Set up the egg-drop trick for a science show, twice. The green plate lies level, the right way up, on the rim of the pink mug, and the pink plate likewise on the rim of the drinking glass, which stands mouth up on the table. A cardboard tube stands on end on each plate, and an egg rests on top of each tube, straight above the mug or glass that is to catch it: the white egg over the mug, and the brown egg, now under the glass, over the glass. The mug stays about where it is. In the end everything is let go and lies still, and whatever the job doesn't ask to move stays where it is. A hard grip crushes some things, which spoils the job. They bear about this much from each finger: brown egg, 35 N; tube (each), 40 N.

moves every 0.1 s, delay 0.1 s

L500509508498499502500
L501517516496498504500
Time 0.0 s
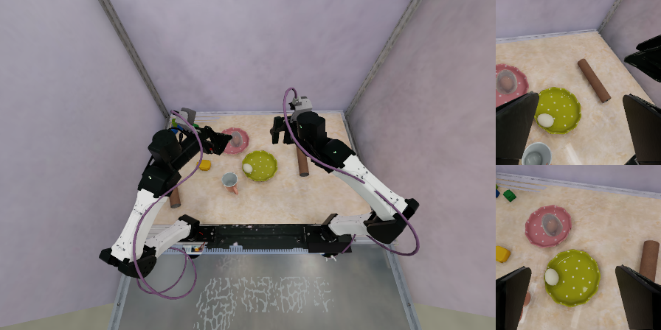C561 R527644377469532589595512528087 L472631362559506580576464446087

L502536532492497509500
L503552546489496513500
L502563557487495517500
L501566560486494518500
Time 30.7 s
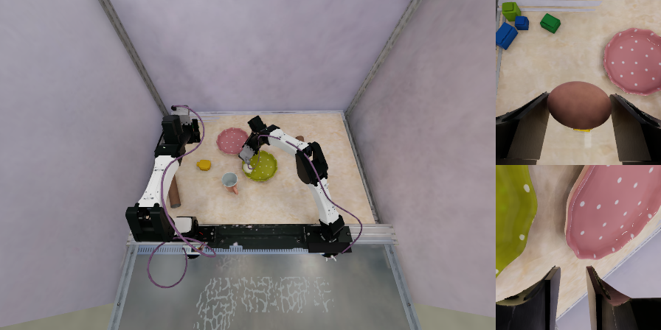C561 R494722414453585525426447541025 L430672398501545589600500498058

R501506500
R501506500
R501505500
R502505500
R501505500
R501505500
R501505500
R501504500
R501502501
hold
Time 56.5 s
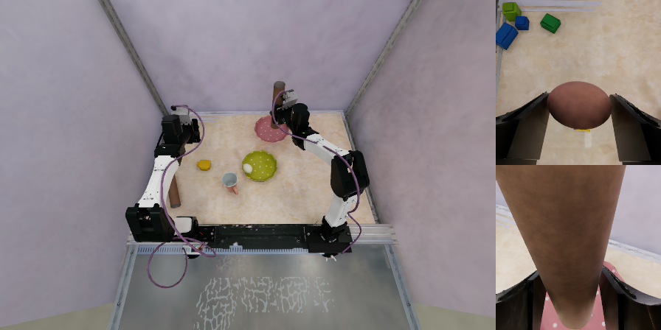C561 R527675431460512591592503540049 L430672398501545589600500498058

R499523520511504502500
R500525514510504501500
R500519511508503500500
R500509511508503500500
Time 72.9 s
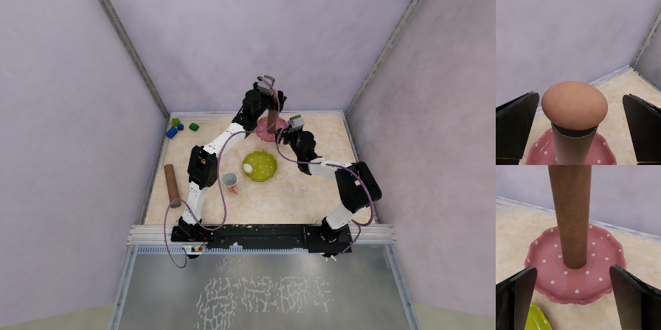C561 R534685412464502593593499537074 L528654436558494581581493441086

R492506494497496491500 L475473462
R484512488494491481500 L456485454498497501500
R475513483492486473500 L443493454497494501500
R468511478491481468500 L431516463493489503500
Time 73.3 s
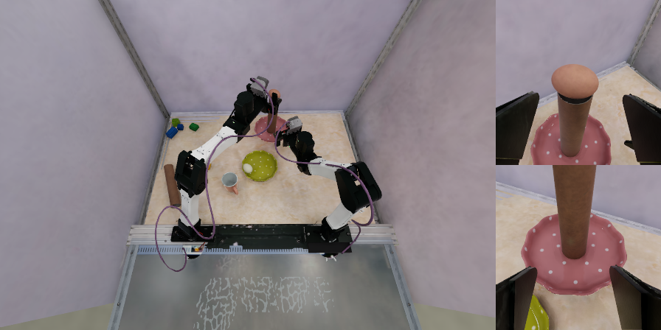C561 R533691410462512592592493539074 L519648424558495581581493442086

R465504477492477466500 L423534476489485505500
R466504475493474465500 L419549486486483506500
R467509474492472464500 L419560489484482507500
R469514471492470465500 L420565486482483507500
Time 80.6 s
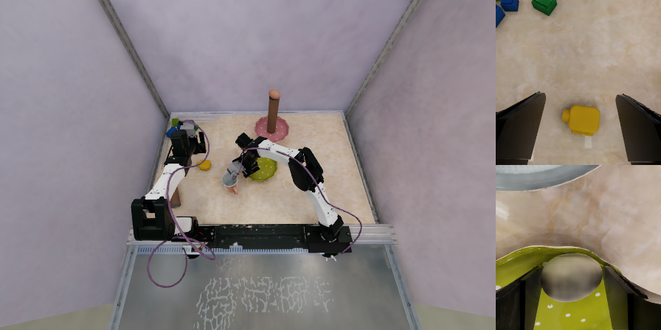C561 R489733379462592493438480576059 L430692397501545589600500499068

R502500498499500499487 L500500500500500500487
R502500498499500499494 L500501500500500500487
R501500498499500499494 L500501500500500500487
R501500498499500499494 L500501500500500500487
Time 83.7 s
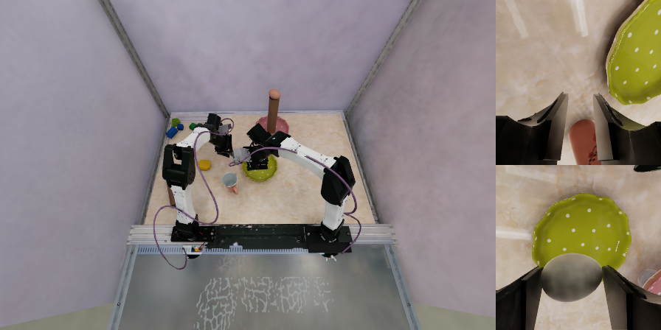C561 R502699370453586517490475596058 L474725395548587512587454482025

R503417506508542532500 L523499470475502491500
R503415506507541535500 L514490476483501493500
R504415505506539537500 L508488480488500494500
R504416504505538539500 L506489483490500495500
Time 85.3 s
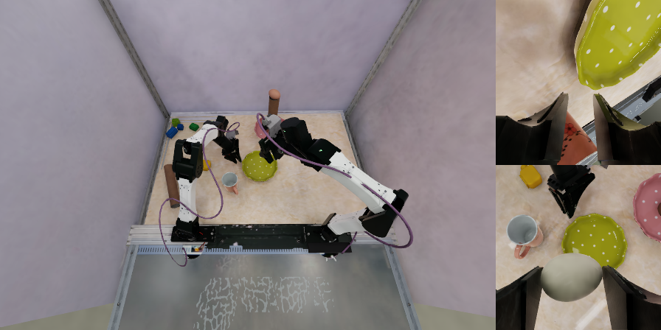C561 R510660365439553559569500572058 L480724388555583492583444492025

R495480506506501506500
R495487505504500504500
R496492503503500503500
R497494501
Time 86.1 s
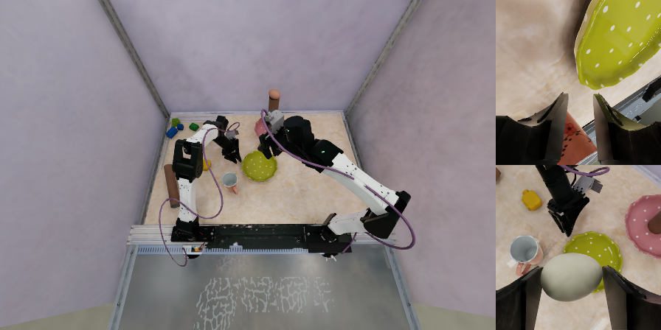C561 R509654367437544564571500571058 L480724388555583492583444493025

hold
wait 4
L504508502
L508515502
L510518502
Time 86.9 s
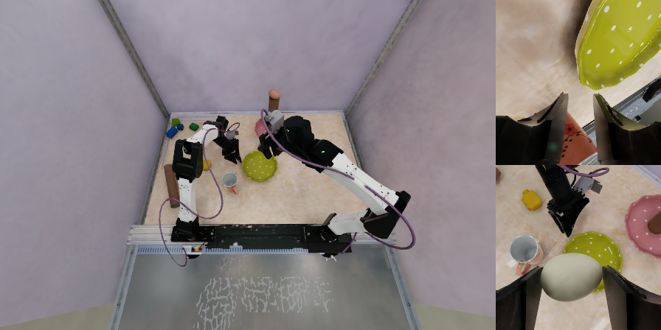C561 R509654367437544564571500571058 L481725388555583493583444492025

L511521501
L509522502
L507524502
L506524501498498501500
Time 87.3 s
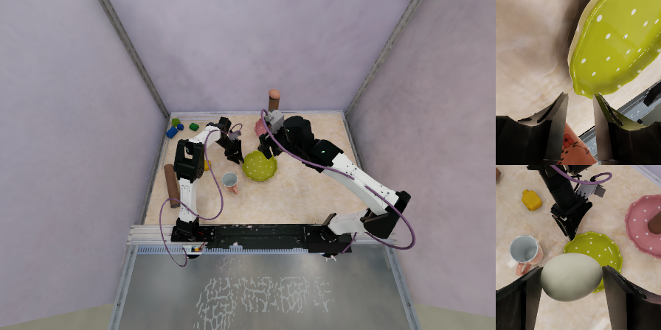C561 R509654367437544564571500571058 L484727388556583494582444491025

L505524499497498501500
L505522499497499501500
L505521500
L505521500
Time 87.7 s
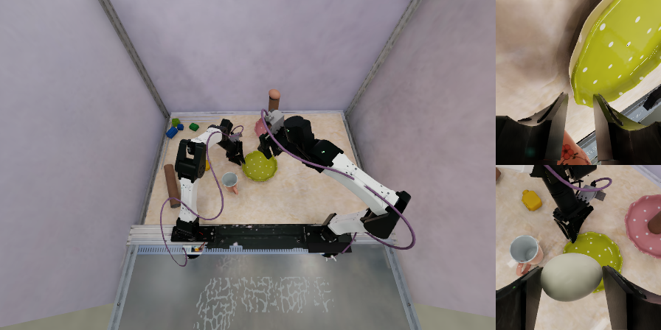C561 R509654367437544564571500571058 L486730388556583494582444492025

L503518499
L502516499
L500514499497500502500
L500514499497500502500
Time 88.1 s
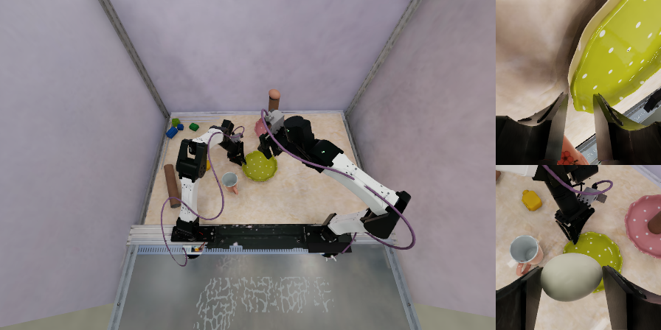C561 R509654367437544564571500571058 L487731389556583495582444492025

L500514498497500502500
L500513499497500502500
L500511499
L500506500
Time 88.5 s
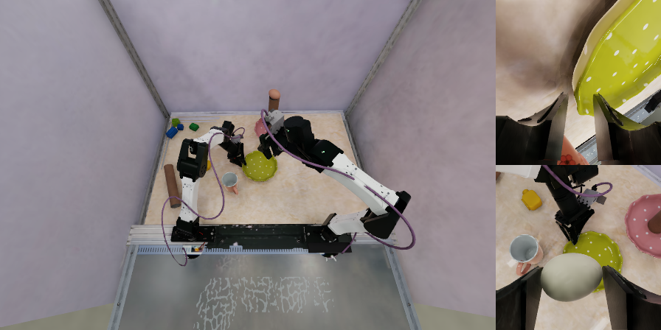C561 R509654367437544564571500571058 L486734388555583493583444493025

L500500502
L501496503
L501496503
L501496503
L501496503
L501496503
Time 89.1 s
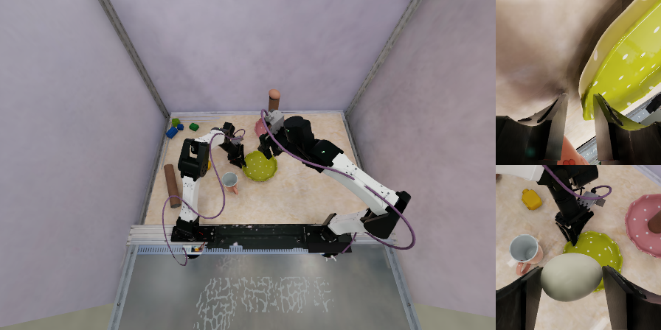C561 R509654367437544564571500571058 L486736388554584492583445494025

L501497502
L500498501
hold
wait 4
L500499500501500499476
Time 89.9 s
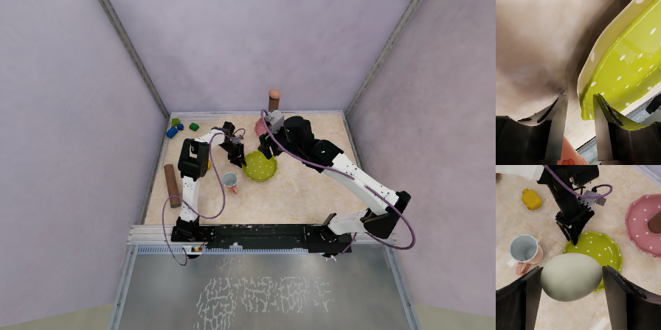C561 R509654367437544564571500571058 L486735388555583492583445493025

L500499500501500499476
L500499500501500499485
L500499500501500500495
L500499500501500500495
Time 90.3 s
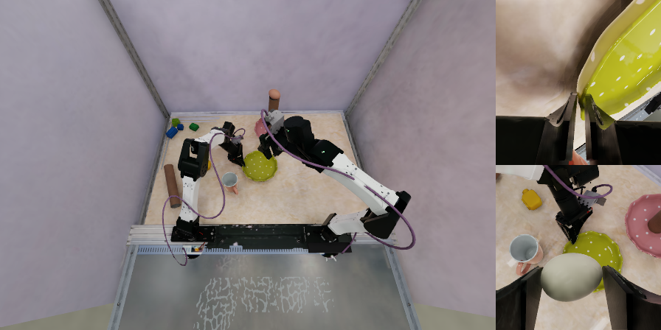C561 R509654367437544564571500571058 L487735388555583492583445494006

L500499500501500500495
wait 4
L502491495
L505484490
L510472482
L514461476
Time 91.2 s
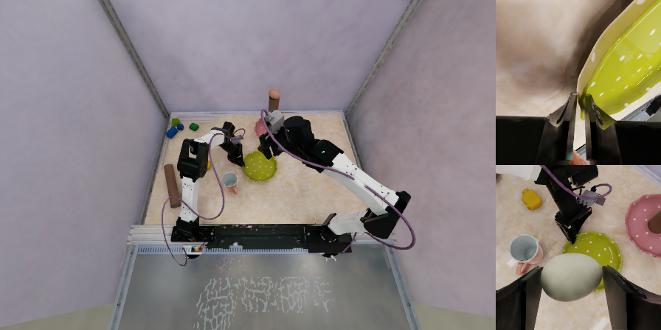C561 R509654367437544564571500571058 L486734387553585494584447492006

L516453471498500497495
L516448469497499496495
L508446463496498495495
L501446458494496496495
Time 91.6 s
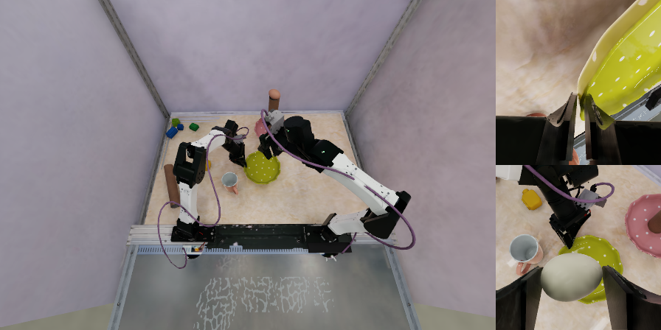C561 R509654367437544564571500571058 L490722380552585497585448489006

L490444450494495496495
L483441446494495497495
L472445444494494497495
L464451445494494497495
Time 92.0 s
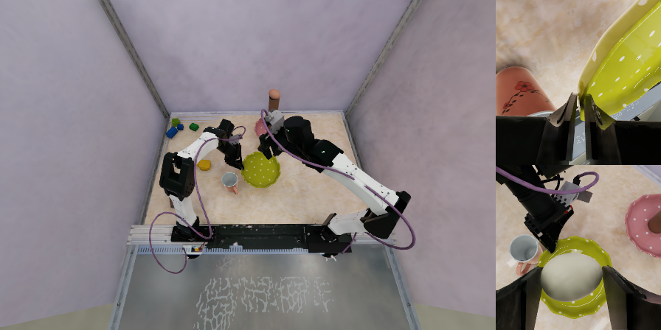C561 R509654367437544564571500571058 L485706366552585500585448491006

L449472456492494497495
L435490468491494497495
L431495483492495496495
L435492489492498495495
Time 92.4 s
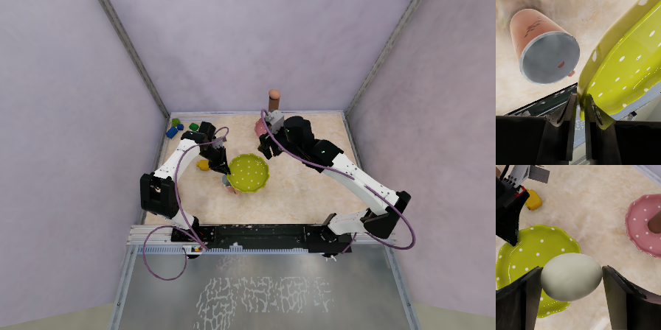C561 R509654367437544564571500571058 L468699358551586504586449499006

L452491492494501493495
L467494493496503492495
L485501494496505491495
L495508497496504491495
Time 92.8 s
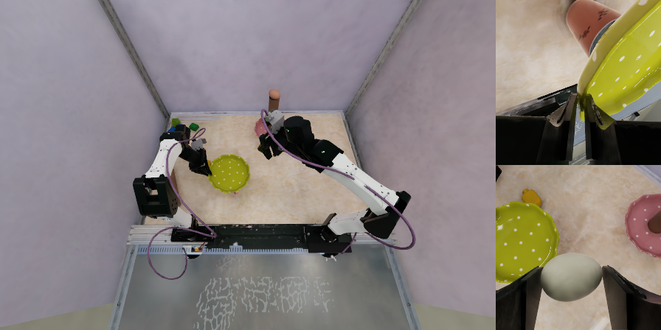C561 R509654367437544564571500571058 L448700357548587505587452503006

L504514497495504490495
L507518496494502490495
L509513496494501490495
L510506497495500490495
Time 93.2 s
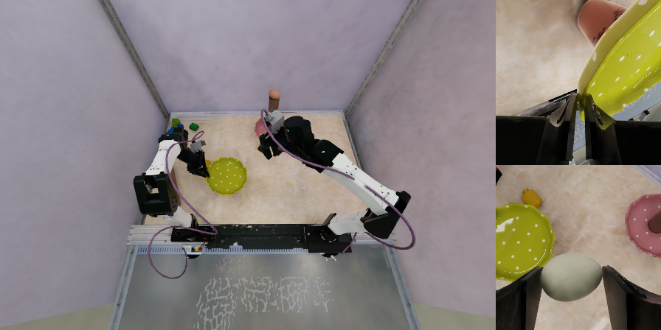C561 R509654367437544564571500571058 L446705357548587503588452500006

L510499499495499490495
L510498498495499490495
L511497496494499490495
L511497495494499490495
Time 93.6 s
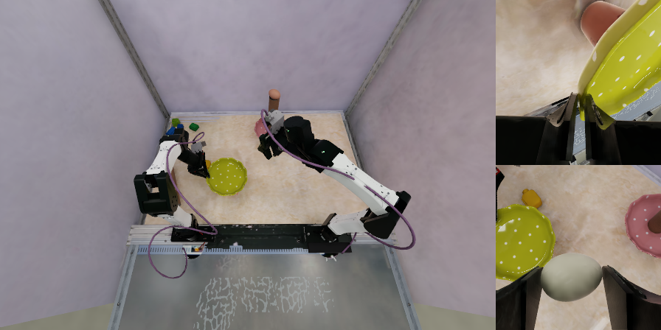C561 R509654367437544564571500571058 L446706358548587504587452499006

L511497495494499490495
L510495495495499491495
L509494495496499493495
L507494497498500495495
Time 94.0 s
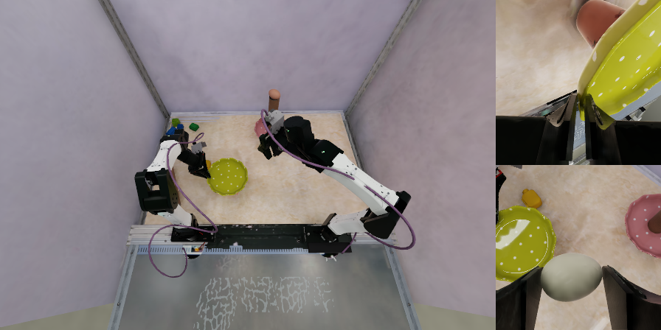C561 R509654367437544564571500571058 L447707357552585501585448502006

L505495498499500497495
L503497500
L501498501
L500499502
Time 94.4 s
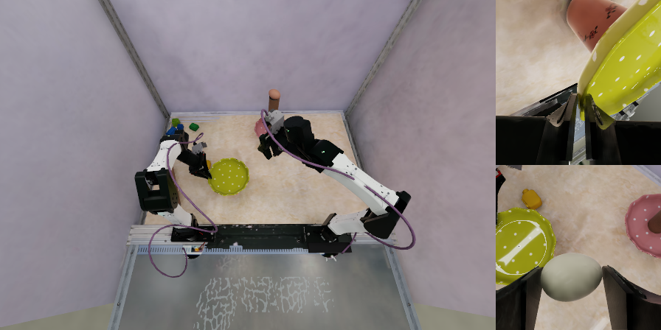C561 R509654367437544564571500571058 L449706356556583499583444503006

L500499502
L500499502
L499499502
L499499502
L499499502
L499499502
L499499502
L499500502
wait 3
L499505501
L499508501
L499511502
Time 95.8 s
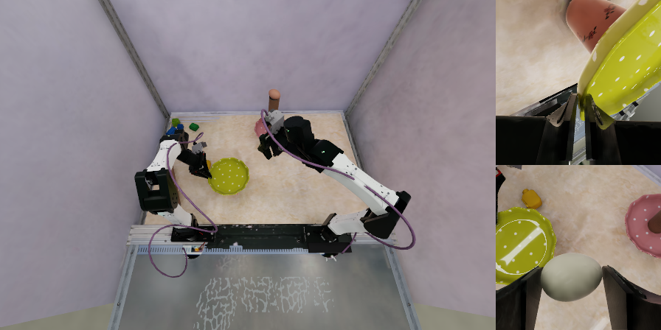C561 R509654367437544564571500571058 L449705356556583500583444503006

L499513501
L499515499
L500517497
L500518495
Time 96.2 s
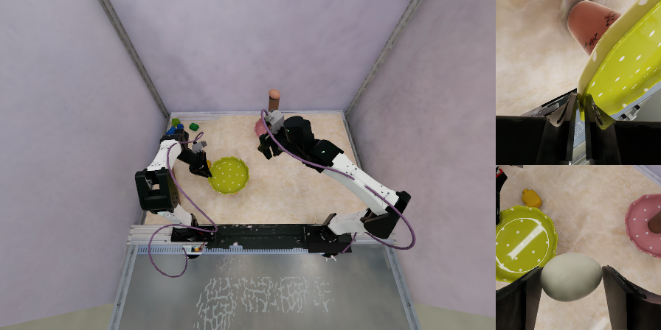C561 R509654367437544564571500571058 L449706358556583502583444501006

L500516494
L500514495
L500511495
L500511494
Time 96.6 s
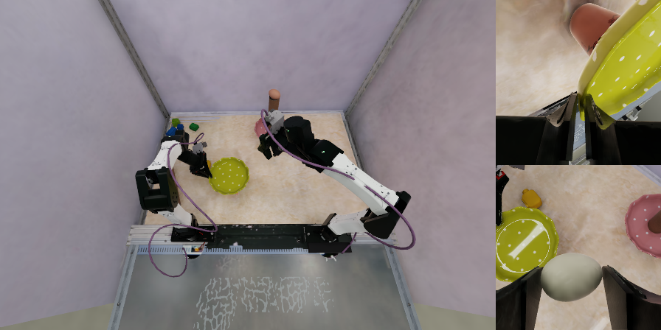C561 R509654367437544564571500571058 L449708358556583502583444501006

L500511493
L500510493
L500509494
L499505497
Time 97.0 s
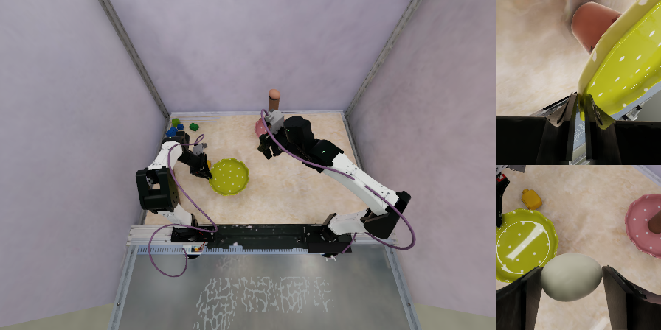C561 R509654367437544564571500571058 L449710357556583500583444502006

L499503499
L499502500
L499502500
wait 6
L499501500500500500540
L499501500500500500540
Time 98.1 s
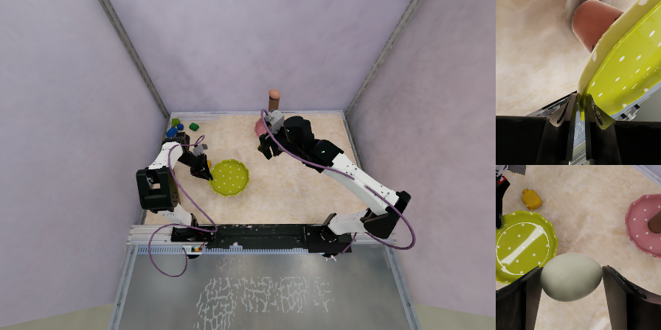C561 R509654367437544564571500571058 L449710357556583500583444503008

L499501500500500500540
L499501499500500501540
L499501499500500501540
L499501499500500501528
